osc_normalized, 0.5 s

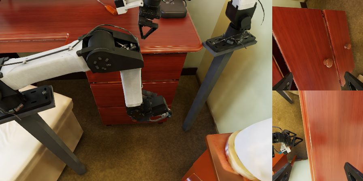R 118 -65 498, 17 15 -97, 90 -42 9, 94. L 5 -45 170, 59 -45 -67, -48 47 -74, 94. Camera -391 180 842, 57 -24 -79, -39 -92 0

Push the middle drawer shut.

done
